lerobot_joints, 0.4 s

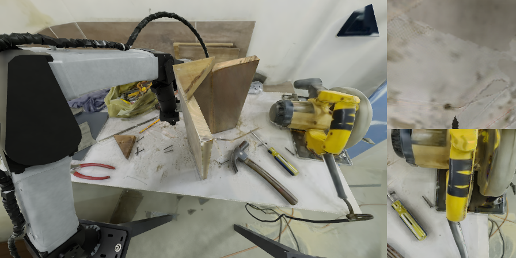R joints -13 78 98 -83 -7 -12, 279 -356 314, 46 1 -89, 0 -100 -1, 93. L joints -22 130 106 -69 0 55, 395 152 44, -5 2 -100, -97 -22 4, 2. Camera 112 12 457, 53 11 -84, 11 -99 -6
{"right_j1.pos": -13.3, "right_j2.pos": 77.8, "right_j3.pos": 98.0, "right_j4.pos": -83.5, "right_j5.pos": -6.7, "right_j6.pos": -11.6, "right_grip.pos": 100, "left_j1.pos": -22.0, "left_j2.pos": 130.2, "left_j3.pos": 105.8, "left_j4.pos": -68.7, "left_j5.pos": -0.3, "left_j6.pos": 55.2, "left_grip.pos": 2}

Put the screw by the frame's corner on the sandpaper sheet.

{"right_j1.pos": -13.3, "right_j2.pos": 77.8, "right_j3.pos": 98.0, "right_j4.pos": -83.5, "right_j5.pos": -6.7, "right_j6.pos": -11.6, "right_grip.pos": 100, "left_j1.pos": -21.7, "left_j2.pos": 127.4, "left_j3.pos": 107.0, "left_j4.pos": -70.1, "left_j5.pos": -0.3, "left_j6.pos": 55.2, "left_grip.pos": 0}
